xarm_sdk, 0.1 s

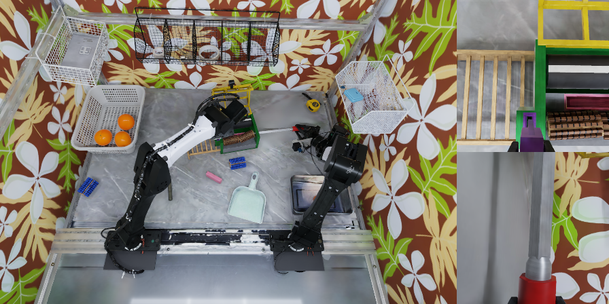R 483 -363 61, 75 63 -22, 25 4 97, 24. L 407 -2 154, 53 11 -84, 19 -98 -1, 14. Camera -161 -26 981, 49 -2 -87, 0 -100 2
right.set_servo_cartesian([483.0, -362.5, 61.2, 102.8, -7.5, 128.5])
right.set_gripper_position(222)
left.set_servo_cartesian([407.4, -2.1, 154.2, -179.5, -32.8, 10.5])
left.set_gripper_position(131)

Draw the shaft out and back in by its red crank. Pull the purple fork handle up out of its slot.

right.set_servo_cartesian([484.1, -360.0, 69.7, 101.6, -6.6, 130.6])
right.set_gripper_position(166)
left.set_servo_cartesian([407.3, -2.2, 154.1, -179.6, -32.7, 10.5])
left.set_gripper_position(71)
